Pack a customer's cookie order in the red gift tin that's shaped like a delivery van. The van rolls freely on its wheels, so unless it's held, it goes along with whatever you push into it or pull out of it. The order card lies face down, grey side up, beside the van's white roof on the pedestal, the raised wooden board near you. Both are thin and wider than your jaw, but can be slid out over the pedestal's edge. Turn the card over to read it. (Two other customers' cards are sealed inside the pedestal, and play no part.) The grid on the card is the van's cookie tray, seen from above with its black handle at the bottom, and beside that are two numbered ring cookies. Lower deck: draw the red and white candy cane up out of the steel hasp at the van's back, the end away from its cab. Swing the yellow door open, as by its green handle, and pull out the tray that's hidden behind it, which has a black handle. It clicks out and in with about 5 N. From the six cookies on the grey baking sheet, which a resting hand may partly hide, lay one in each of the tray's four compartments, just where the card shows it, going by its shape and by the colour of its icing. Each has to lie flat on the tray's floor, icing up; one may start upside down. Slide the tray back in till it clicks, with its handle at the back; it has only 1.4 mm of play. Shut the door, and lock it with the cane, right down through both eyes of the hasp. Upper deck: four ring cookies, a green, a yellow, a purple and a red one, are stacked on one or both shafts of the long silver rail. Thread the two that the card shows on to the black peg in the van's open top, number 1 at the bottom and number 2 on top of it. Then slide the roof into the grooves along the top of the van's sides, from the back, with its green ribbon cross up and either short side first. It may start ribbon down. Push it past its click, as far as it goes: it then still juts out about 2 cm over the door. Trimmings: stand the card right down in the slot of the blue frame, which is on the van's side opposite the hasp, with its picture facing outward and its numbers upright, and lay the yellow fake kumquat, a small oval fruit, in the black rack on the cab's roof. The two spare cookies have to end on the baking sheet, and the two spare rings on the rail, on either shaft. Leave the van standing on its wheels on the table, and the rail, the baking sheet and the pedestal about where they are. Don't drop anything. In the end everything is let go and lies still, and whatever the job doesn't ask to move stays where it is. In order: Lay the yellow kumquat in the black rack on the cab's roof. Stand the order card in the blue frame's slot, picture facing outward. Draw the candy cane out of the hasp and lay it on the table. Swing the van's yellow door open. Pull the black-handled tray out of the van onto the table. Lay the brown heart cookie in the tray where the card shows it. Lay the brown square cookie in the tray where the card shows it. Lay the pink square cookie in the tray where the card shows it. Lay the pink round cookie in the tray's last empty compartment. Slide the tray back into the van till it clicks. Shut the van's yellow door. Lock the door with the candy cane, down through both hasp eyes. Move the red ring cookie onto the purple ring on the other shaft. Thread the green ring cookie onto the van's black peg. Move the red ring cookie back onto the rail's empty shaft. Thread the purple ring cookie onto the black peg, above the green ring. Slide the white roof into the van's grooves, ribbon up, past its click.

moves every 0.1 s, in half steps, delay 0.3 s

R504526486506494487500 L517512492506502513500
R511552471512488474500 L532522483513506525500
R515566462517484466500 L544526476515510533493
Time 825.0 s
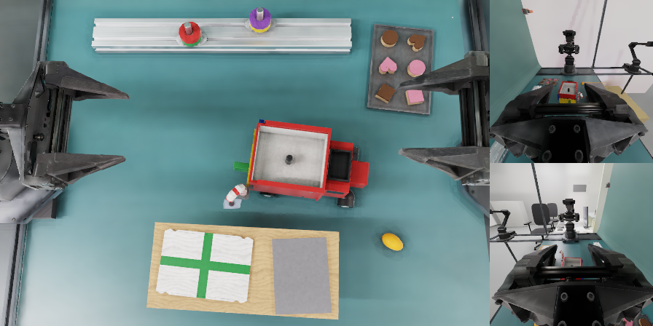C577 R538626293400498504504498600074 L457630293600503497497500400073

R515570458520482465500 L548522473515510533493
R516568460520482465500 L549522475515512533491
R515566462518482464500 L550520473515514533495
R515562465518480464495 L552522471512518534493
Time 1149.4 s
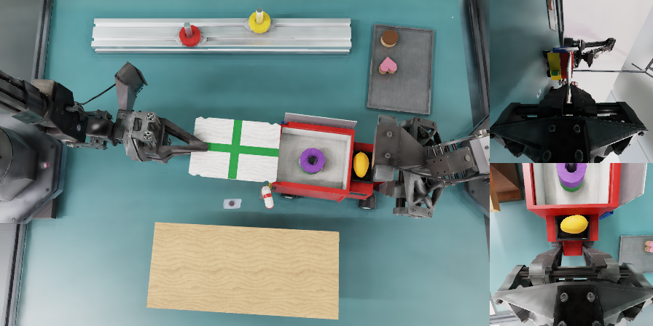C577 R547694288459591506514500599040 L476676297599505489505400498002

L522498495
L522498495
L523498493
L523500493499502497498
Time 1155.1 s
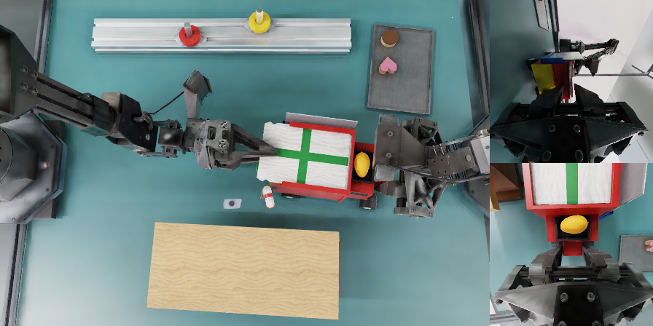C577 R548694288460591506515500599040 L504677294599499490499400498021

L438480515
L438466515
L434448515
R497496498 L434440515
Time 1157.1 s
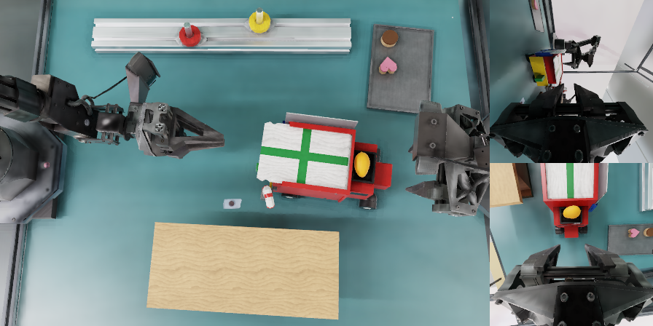C577 R557678287460591507515499599058 L484666297599499489499400498021

R500492496
R499496494
R498498496
R498498496
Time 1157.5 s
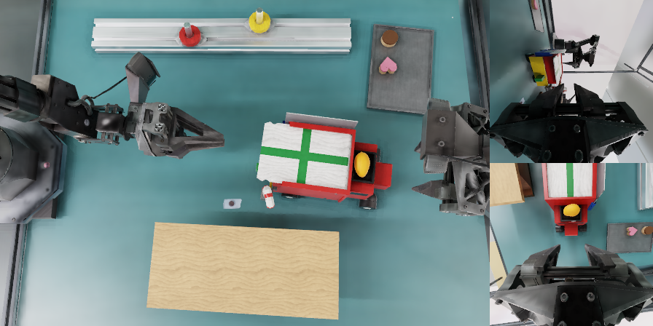C577 R558677287460591507515499599058 L484666297599499489499400498021

hold
hold
hold
hold
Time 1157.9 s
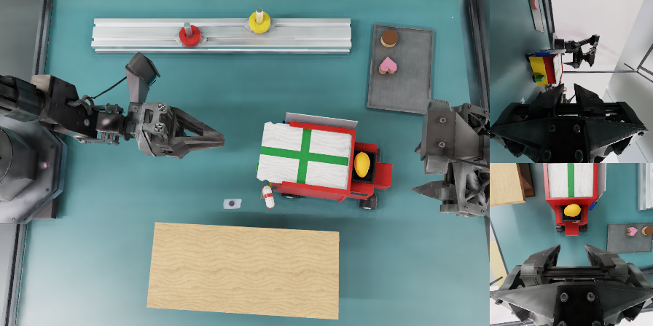C577 R558676287460591506515500599058 L484666297599499489499400498021

hold
hold
hold
hold
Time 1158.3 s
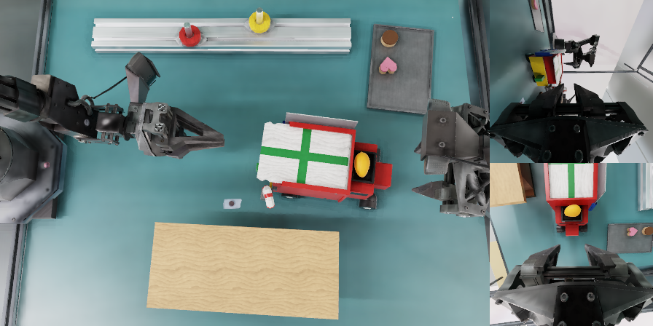C577 R558676287460591506515500599058 L484666297599499489499400498021

hold
hold
hold
hold
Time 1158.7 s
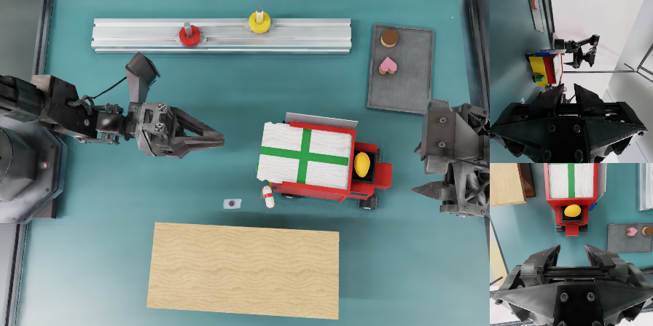C577 R558676287460591506515500599058 L484666297599499489499400498021

hold
hold
hold
hold
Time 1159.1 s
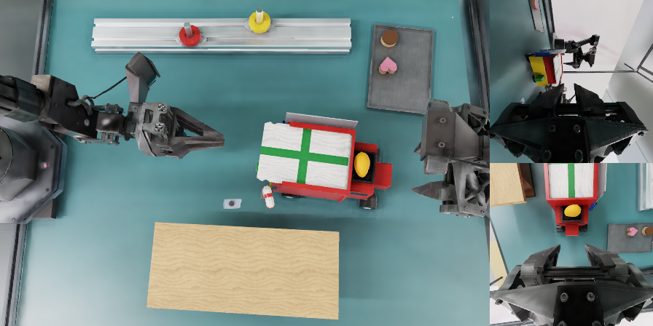C577 R558676287460591506515500599058 L484666297599499489499400498021

done
